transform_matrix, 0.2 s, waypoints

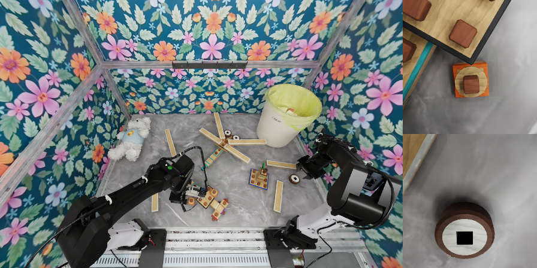R 262 -442 85, 0 1 -100, -91 -42 0, 36. L 161 129 86, -5 -24 -97, -98 19 1, 59. Camera -46 62 799, 62 0 -78, 0 -100 0
right matrix: 0.420 -0.907 -0.004 0.262 -0.907 -0.420 0.013 -0.442 -0.013 -0.002 -1.000 0.085; gripper: 0.036
left matrix: -0.181 -0.982 -0.054 0.161 -0.953 0.188 -0.239 0.129 0.245 0.008 -0.970 0.086; gripper: 0.059

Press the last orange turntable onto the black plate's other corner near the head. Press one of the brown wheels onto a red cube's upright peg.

right matrix: 0.420 -0.908 -0.009 0.267 -0.907 -0.420 0.014 -0.441 -0.017 0.002 -1.000 0.078; gripper: 0.076
left matrix: -0.118 -0.993 0.004 0.166 -0.958 0.113 -0.263 0.114 0.261 -0.035 -0.965 0.063; gripper: 0.039
